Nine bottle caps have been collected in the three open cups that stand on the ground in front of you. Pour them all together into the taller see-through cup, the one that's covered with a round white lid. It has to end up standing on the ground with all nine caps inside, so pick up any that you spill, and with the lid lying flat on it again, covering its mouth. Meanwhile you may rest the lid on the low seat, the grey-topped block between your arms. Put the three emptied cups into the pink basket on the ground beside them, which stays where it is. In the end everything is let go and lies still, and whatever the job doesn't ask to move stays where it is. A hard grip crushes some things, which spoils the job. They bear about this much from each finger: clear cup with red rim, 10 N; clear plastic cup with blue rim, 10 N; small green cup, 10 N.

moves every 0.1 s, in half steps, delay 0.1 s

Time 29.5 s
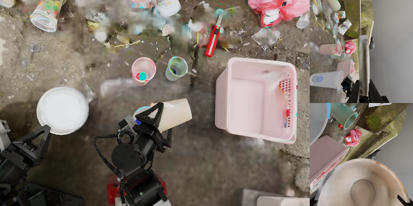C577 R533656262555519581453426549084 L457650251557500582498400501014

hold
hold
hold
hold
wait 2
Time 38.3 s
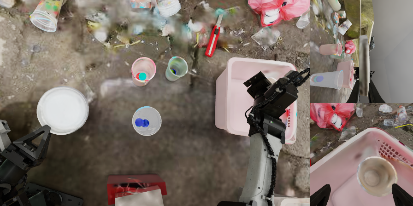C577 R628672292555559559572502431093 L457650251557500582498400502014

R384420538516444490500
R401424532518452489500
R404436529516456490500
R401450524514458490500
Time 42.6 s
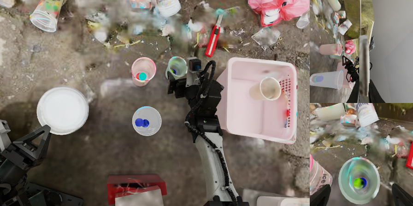C577 R554686304481552584598501521093 L457650251557500582498400502014

hold
hold
hold
hold
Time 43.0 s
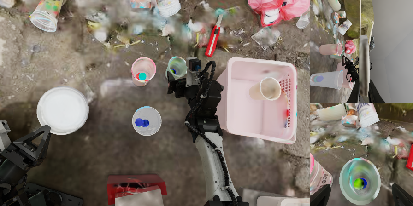C577 R554686304481551584598501522093 L457650251557500582498400502014

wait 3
R500500510502504500500
R501502520504506499500
R498512533504506501500
R496518542506508501500
R497514546508508500500
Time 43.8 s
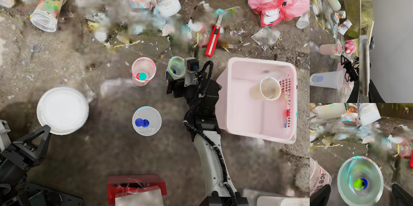C577 R553690306480552583597501523093 L457650251557500582498400502014

R499504546508508500500
R502492541510508500500
R505488538510510500500
R505484530508510500495
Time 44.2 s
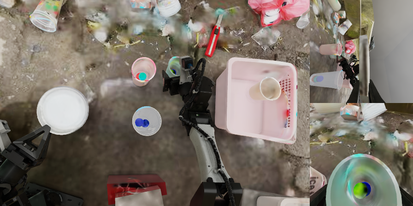C577 R551697309479553582597501524093 L457650251557500582498400502014

R505482528508510500495
R506476523506508501495
R506472523508508500495
R505470521508508500495
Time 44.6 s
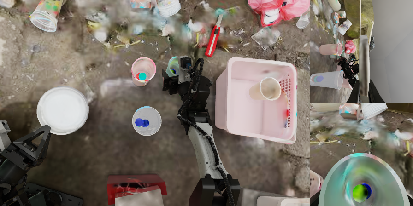C577 R551699310480553583597501523088 L457650251557500582498400502014

R507472521506510501495
R507474519506510501495
R507474519506508501495
R507474519506508501495
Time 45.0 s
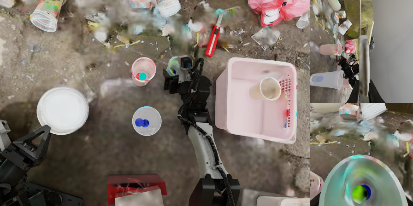C577 R551699310480552583597501523081 L457650251557500582498400502014

R507474519506508501495
R507474519506508501495
R507474519506510501495
R507474519506510501495
